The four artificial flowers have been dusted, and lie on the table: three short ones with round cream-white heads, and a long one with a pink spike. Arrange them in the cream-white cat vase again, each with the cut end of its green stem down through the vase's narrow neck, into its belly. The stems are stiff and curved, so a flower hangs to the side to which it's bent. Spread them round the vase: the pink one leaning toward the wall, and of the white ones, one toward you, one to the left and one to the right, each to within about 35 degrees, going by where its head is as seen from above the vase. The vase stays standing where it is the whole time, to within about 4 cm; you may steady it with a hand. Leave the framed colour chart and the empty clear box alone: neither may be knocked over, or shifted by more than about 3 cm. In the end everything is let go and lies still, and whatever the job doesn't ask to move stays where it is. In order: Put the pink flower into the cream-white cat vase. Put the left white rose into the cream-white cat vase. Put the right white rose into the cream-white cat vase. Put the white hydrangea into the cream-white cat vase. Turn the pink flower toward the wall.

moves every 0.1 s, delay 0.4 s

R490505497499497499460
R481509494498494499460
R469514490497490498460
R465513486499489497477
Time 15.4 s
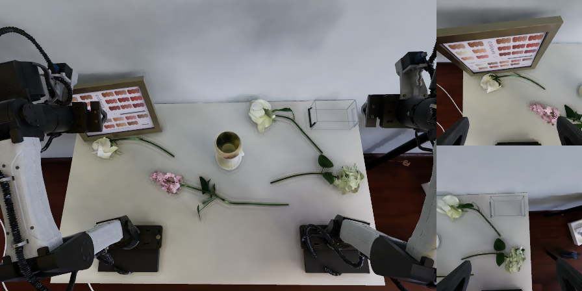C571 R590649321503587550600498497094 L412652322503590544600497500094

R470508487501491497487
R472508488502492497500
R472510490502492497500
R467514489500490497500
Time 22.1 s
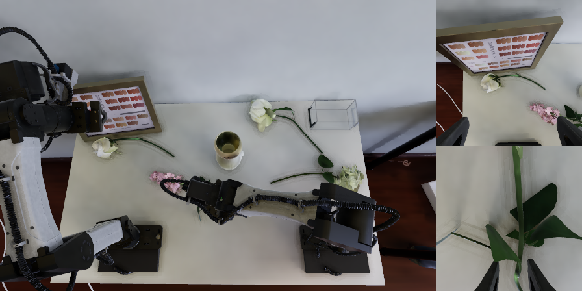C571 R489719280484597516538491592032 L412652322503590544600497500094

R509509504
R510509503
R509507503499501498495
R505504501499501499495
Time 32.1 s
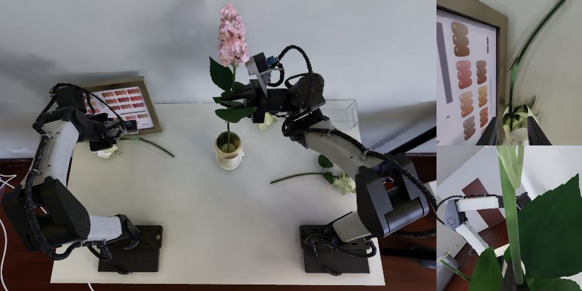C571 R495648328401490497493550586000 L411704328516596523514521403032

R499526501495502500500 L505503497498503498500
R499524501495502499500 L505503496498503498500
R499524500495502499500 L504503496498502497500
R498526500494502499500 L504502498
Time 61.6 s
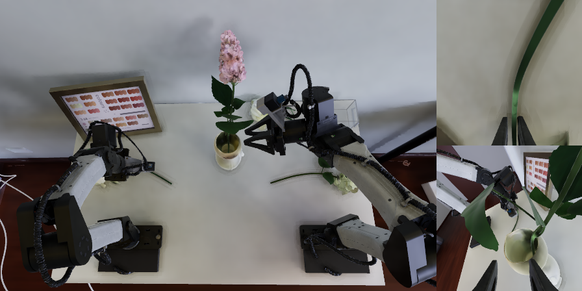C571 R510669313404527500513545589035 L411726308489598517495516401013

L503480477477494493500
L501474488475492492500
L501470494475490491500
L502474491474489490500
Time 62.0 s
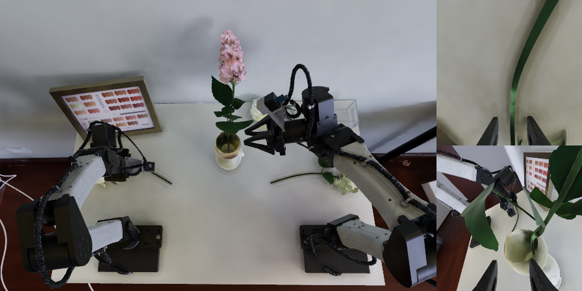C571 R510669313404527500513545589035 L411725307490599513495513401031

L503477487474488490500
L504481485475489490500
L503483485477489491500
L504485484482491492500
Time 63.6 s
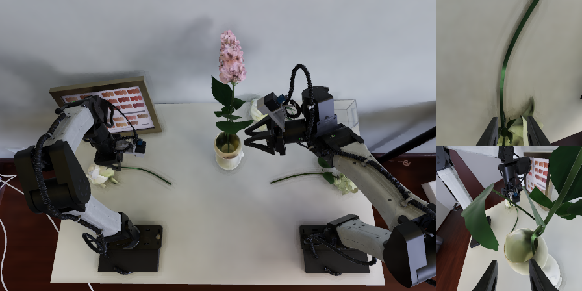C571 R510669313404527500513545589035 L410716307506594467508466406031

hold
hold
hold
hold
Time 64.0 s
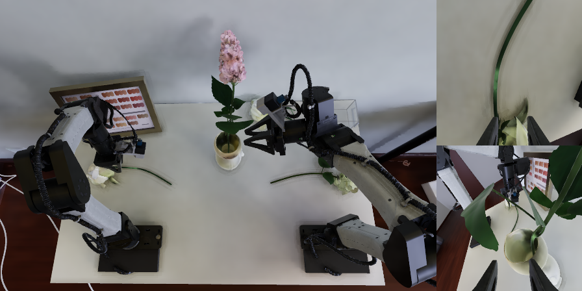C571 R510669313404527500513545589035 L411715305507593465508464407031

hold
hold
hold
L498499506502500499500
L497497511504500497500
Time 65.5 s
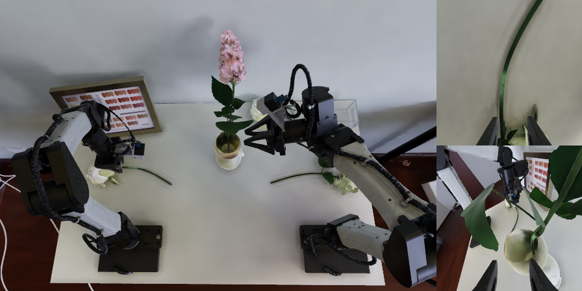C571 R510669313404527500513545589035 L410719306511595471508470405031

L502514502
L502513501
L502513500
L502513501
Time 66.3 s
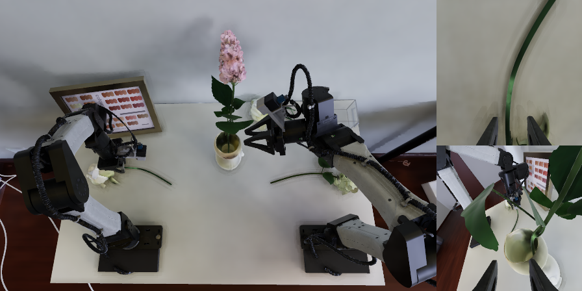C571 R510669313404527500513545589035 L410724307511596474508473404031

L501505500500500500491
L501505500500500500494
L501504499499500500495
L500503499
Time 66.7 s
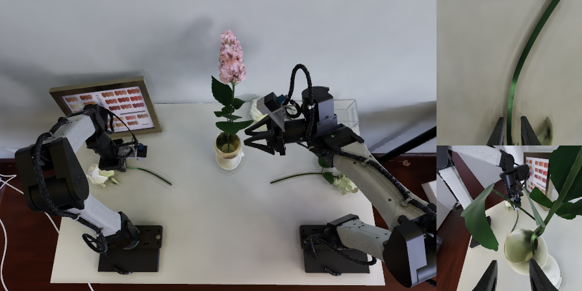C571 R510669313404527500513545589035 L410725307512596473508472404018

L500503499499500500494
L500503499499500500495
L500503499
L500502500
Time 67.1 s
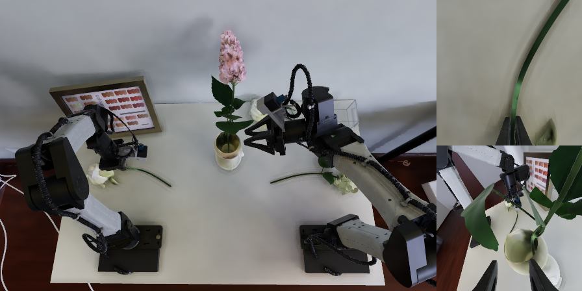C571 R510669313404527500513545589035 L410726307512596474508473404005

L500500500
L500499500
L500494500
L500490500
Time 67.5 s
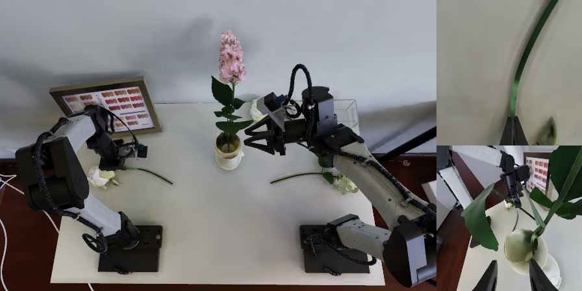C571 R510669313404527500513545589035 L411726307512596473508472404001

L500484499
L501478499
L501474498
L502471498
L501474499
L501478499
L501482500
L501483500
L501484501
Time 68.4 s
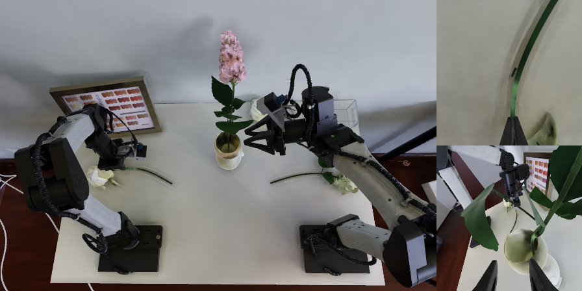C571 R510669313404527500513545589035 L411723306512595472508471405001

L501484501
L501486501
L501491500
L501497499
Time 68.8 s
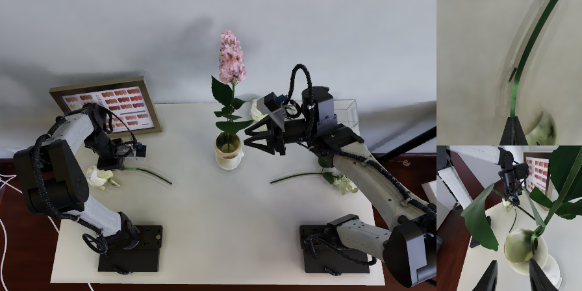C571 R510669313404527500513545589035 L411722306512595471508470405001

hold
hold
hold
hold
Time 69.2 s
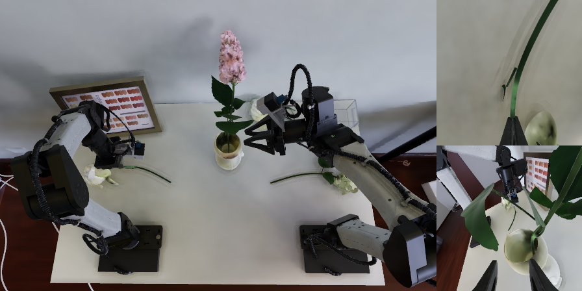C571 R510669313404527500513545589035 L411718306512596473508472404001

L504493503503501501499
L508486505506503503499
L514473507511505505499
L517465507514506507499
L520457507516507509499
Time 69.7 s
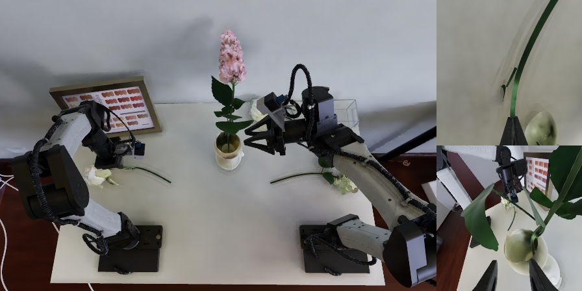C571 R510669313404527500513545589035 L411718306512595473508472404001

L521454507517507511500
L520452508518507512499
L519452507518506513500
L518452507519505513500
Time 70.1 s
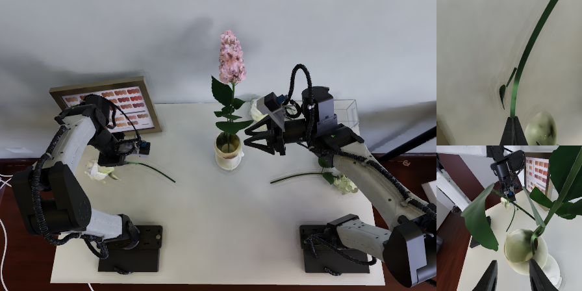C571 R510669313404527500513545589035 L417709308507599484502484401001

L517452508520505513500
L516451509521504513500
L516450511523504513500
L516450512524504512500
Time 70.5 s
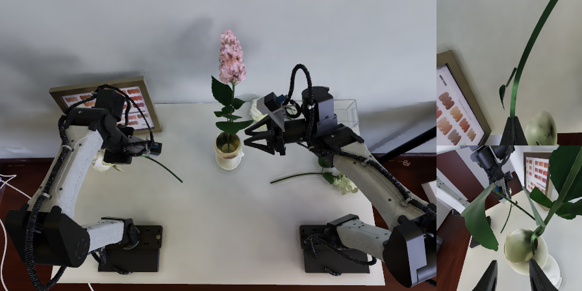C571 R510669313404527500513545589035 L427693310497600504490503401001

L515450512525504512500
L515449513525503512500
L516447513526503511500
L516447514527502511500
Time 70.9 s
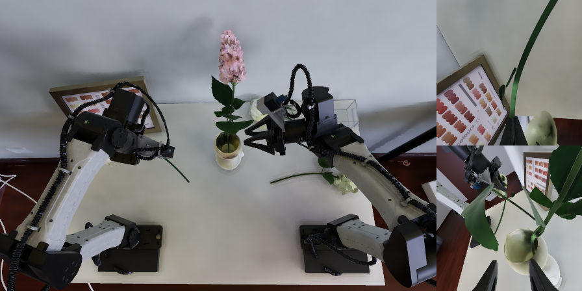C571 R510669313404527500513545589035 L436680311490597521479519404001

L517448514528502511500
L518449515528502511500
L521450516528502511500
L522451516528502511500
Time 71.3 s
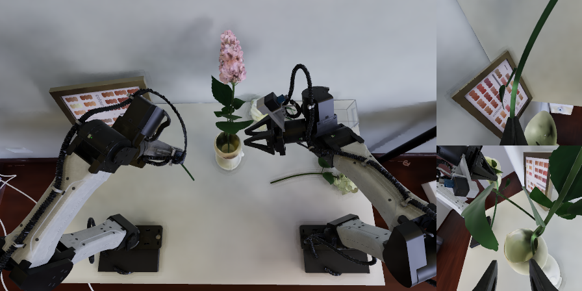C571 R510669313404527500513545589035 L446663311485588545464537415001

L524451514529502511500
L526452513530502510500
L528452512530501510500
L531455511531501509500
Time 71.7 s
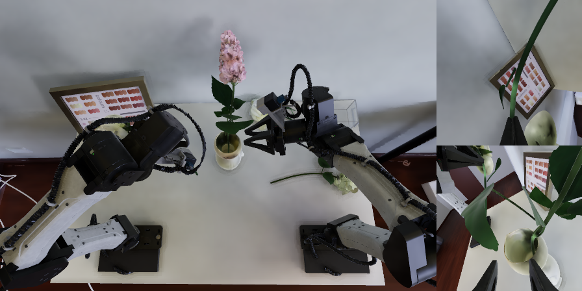C571 R510669313404527500513545589035 L454648310484575564451550429001

L534458510531501509500
L536466507531500509500
L535471507529499507500
L532476507526498505500
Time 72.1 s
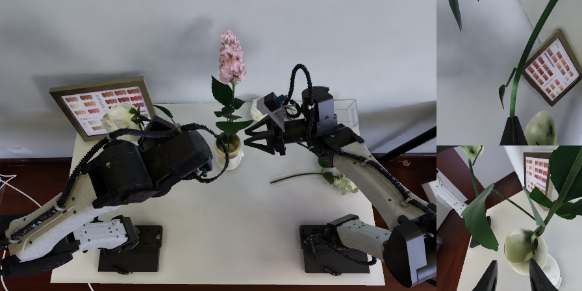C571 R510669313404527500513545589035 L463638310485560579441558445001

L528481507524497502500
L525486506521497500500
L523490505519497499500
L521494505516497500499
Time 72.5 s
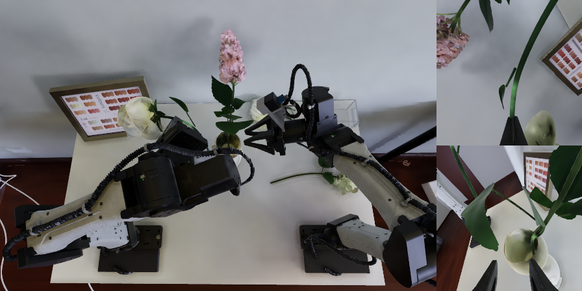C571 R510669313404527500513545589035 L474631309485538591428559463001

L520497505515497500499
L519497505514497499499
L518498504513497499499
L518498504513497499499
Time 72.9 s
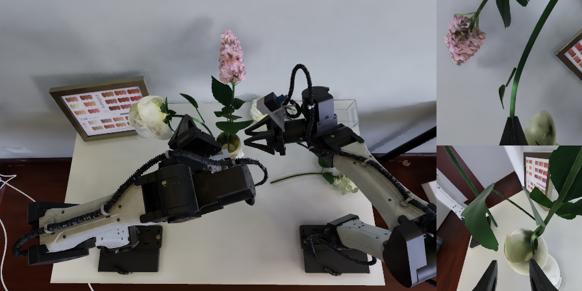C571 R510669313404527500513545589035 L479628309485526595425559472001

L517498503513498499499
L514497503512498498499
L511495504510497497500
L508492504509497497499
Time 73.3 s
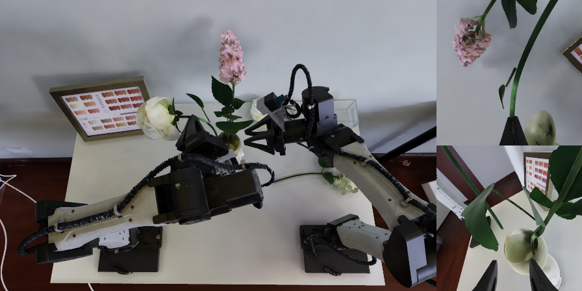C571 R510669313404527500513545589035 L483629309484521597423559475001

L507492504509497497499
L506492504509497498499
L506492504509497498499
L506493503508498498499
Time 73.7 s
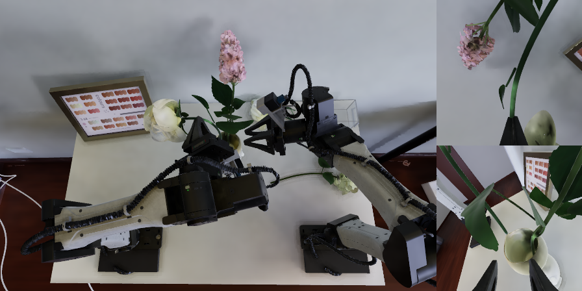C571 R510669313404527500513545589035 L485631309484518597423559477001

L505494502506498497499
L502495502504499497499
L501498501
hold
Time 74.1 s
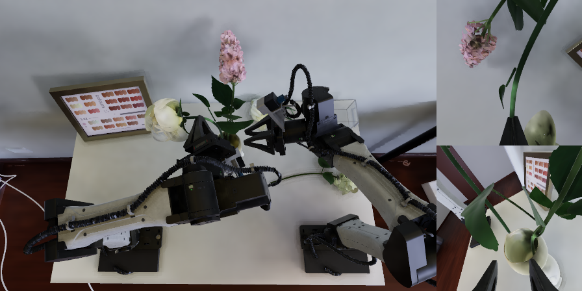C571 R510669313404527500513545589035 L486630309483515598423559478001

hold
L498502500
L498502500
L498501500
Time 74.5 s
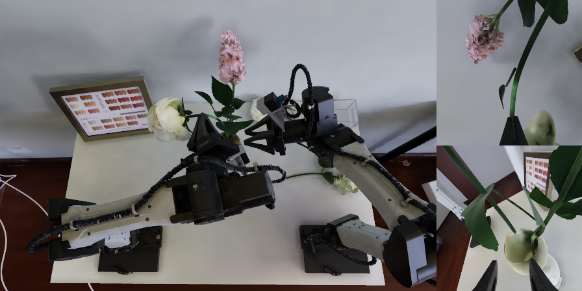C571 R510669313404527500513545589035 L487628310483510598425563480001

L497500500
L497499500
L497499500
L497498500
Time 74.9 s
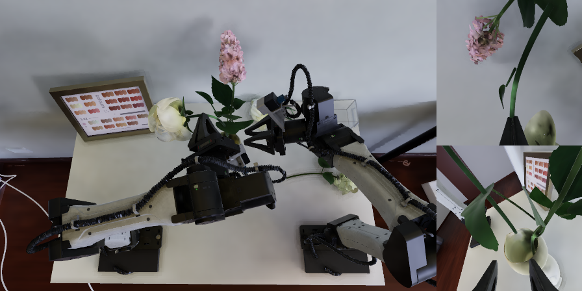C571 R510669313404527500513545589035 L487629310483510598425562480001

L498498500
hold
hold
hold
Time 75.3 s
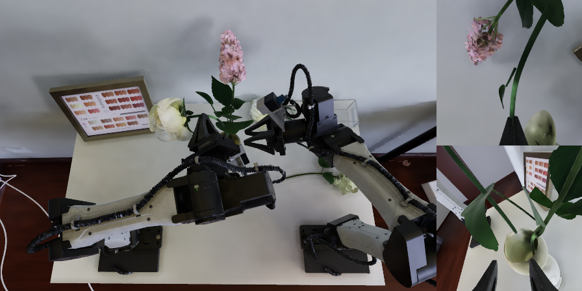C571 R510669313404527500513545589035 L487629310483510598424561480001

hold
R503504504501501497500 L500501500
R507509508502502494500 L500501499499501499499
R513517513504503488500 L499500499499502499499
R519523519506504484500 L498500499499503498500
R525529523507504479500 L497498499499504498499
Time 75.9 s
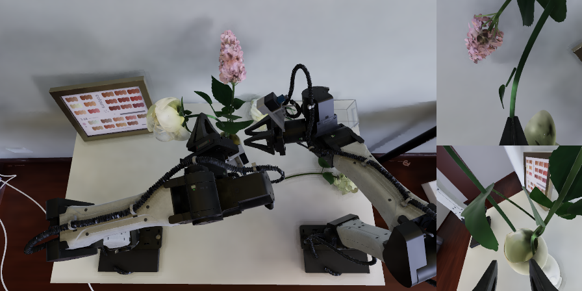C571 R510669313404527500513545589035 L487628310483510598424562480001

R528535523507503476500 L499496500499505497499
R522529515505502480500 L503497501499504497499
R524530513505501479500 L505498501500505497499
R527531514505501477500 L506500501500505497499
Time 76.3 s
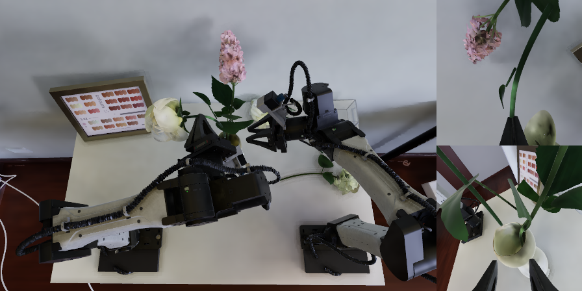C571 R513672316406535504518539590035 L485629310484511598424562481001

R523524514504501482500 L505501501499504498499
R527526515504500480500 L505497502500505497499
R529528516504500478500 L505499503500505496499
R525522514503500482500 L503500502500505497499
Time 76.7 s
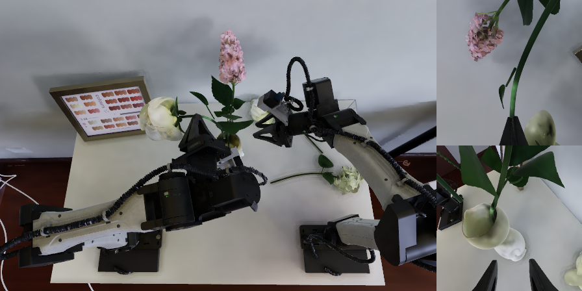C571 R518680322414550508526530592035 L484628309488511599425564484001

R528525515503500480500 L504499503500505496499
R531527516504499477500 L504501504500505496499
R526521514503499481500 L504502504500504497499
R529523515503499479500 L506508502500503497499
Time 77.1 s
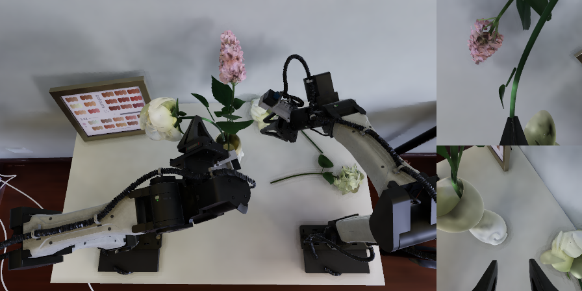C571 R525688328426566513531517593035 L484629309493512599424564487001

R533525516503499477500 L508514501500502496499
R528520514502500481500 L508514501500502497499
R531523515502500479500 L508518499500502496499
R534524517502499477500 L508521498501502495499
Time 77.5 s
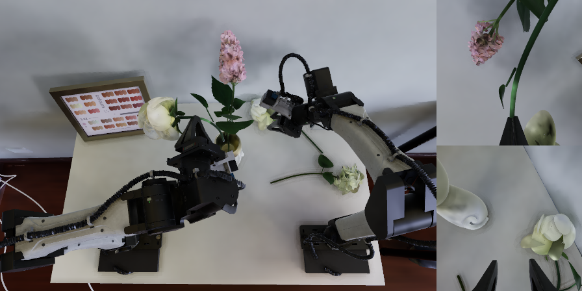C571 R531694333437576516533508594035 L483630309496512599424564490001

R529519515502499481500 L507517498501501495499
R533522516502500479500 L507522498501501494499
R536523517502499477500 L508526497501501493500
R530518516502500481500 L507524497501501494500
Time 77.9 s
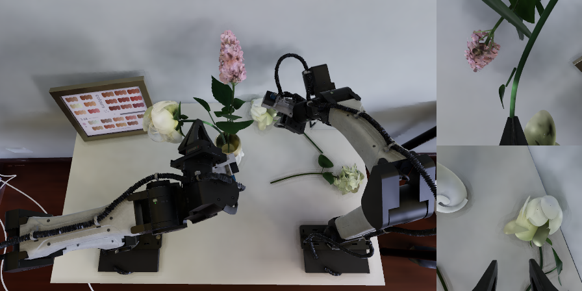C571 R537700337451585519532498595035 L484635309497512599424564490001

R522511511501500487500 L507527497501501492500
R515504506501500492500 L507529498502501489499
R510500505501500495500 L506525498502500490499
R508500504500501496500 L506527500502500488499
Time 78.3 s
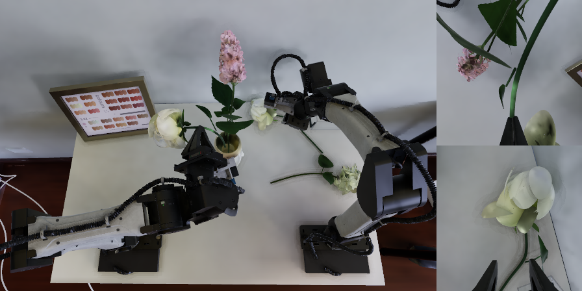C571 R545707343469593521529488595035 L484645309497512599423563490001

R507500504 L507524502502501486499
R506501502 L507525502501501488499
R505503499 L507523504500501489499
R503503497 L509519505500501488499
